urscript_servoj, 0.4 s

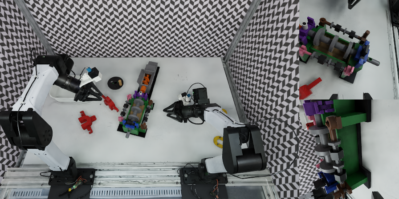R joints 6 82 40 -19 -53 40, 277 -141 103, 21 82 -53, -21 -49 -85, 36. L joints -1 99 96 -93 51 79, 287 168 242, -9 -78 -61, -96 -9 26, 24. Camera -119 -39 880, 52 -1 -85, -1 -100 1
servoj([0.0997, 1.4248, 0.7013, -0.3239, -0.9265, 0.6916]) # right
rq_move(169) # right
servoj([-0.0231, 1.7294, 1.6731, -1.6224, 0.8943, 1.3794]) # left
rq_move(196) # left

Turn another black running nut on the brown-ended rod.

servoj([0.1430, 1.5913, 0.4873, 0.5077, -1.1095, 1.0111]) # right
rq_move(167) # right
servoj([-0.0232, 1.7344, 1.6733, -1.6691, 0.8958, 1.3786]) # left
rq_move(194) # left
